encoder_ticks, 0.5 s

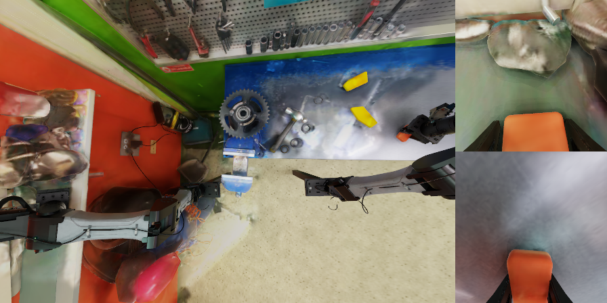R joints -54 118 83 -57 0 -12, 217 -613 16, -1 2 -100, -68 -74 -1, 36. L joints 82 78 105 -61 -4 -2, 37 667 399, 4 82 -57, 100 -6 -1, 69. Camera 150 -11 826, 5 19 -98, -6 -98 -20
1429,3389,2992,1405,2045,1912,36,2981,2940,3242,1352,1999,2025,69

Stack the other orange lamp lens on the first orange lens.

1441,3254,3005,1262,1982,1854,22,2942,2943,3426,1199,2005,1988,69
